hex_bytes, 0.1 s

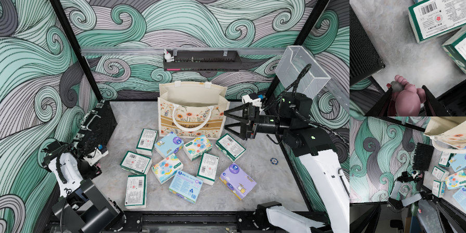R 179 450 357, -94 21 28, 25 96 12, 93. L -353 751 313, 16 94 30, 78 7 -63, 47. Camera 880, 0 77 64, 100 0 0

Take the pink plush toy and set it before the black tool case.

8008008008008008000007737BA86681D79D8018C4
